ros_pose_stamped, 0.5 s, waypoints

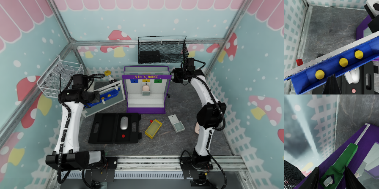R 547 -188 261, 65 38 -65, -71 0 -71, 40. L 310 331 301, 57 5 -82, 10 -100 0, 0. Camera -126 37 881, 62 1 -78, 0 -100 -1
right_pose: {position: {x: 0.5473, y: -0.1878, z: 0.2610}, orientation: {x: -0.692, y: 0.590, z: -0.139, w: 0.392}}
right_gripper: {position: 0.0400}
left_pose: {position: {x: 0.3099, y: 0.3314, z: 0.3014}, orientation: {x: -0.952, y: -0.046, z: -0.303, w: 0.013}}
left_gripper: {position: 0.0000}

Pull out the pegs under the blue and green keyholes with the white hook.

right_pose: {position: {x: 0.5462, y: -0.1882, z: 0.2600}, orientation: {x: -0.690, y: 0.593, z: -0.141, w: 0.391}}
right_gripper: {position: 0.0545}
left_pose: {position: {x: 0.3098, y: 0.3315, z: 0.3014}, orientation: {x: -0.952, y: -0.046, z: -0.303, w: 0.013}}
left_gripper: {position: 0.0005}
